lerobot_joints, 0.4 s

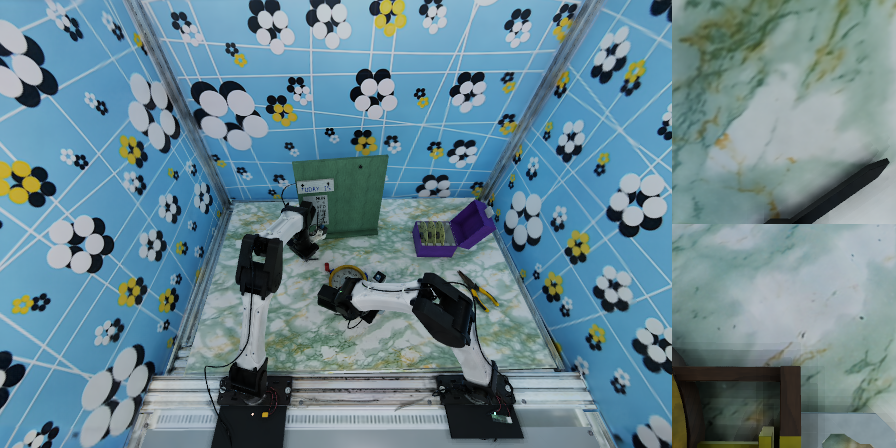R joints 63 122 83 -60 36 106, 250 -33 25, 46 -38 -80, -65 -76 0, 15. L joints -14 131 106 -63 0 28, 433 196 19, 1 0 -100, -67 -75 0, 16. Camera -129 66 893, 64 1 -77, 0 -100 -2
{"right_j1.pos": 62.9, "right_j2.pos": 122.3, "right_j3.pos": 83.0, "right_j4.pos": -59.8, "right_j5.pos": 35.6, "right_j6.pos": 105.8, "right_grip.pos": 16, "left_j1.pos": -13.5, "left_j2.pos": 131.2, "left_j3.pos": 105.9, "left_j4.pos": -63.1, "left_j5.pos": 0.2, "left_j6.pos": 27.6, "left_grip.pos": 17}

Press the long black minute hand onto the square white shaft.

{"right_j1.pos": 62.9, "right_j2.pos": 122.3, "right_j3.pos": 83.1, "right_j4.pos": -60.3, "right_j5.pos": 34.7, "right_j6.pos": 106.6, "right_grip.pos": 0, "left_j1.pos": -17.8, "left_j2.pos": 126.5, "left_j3.pos": 110.6, "left_j4.pos": -72.5, "left_j5.pos": 0.1, "left_j6.pos": 8.3, "left_grip.pos": 0}
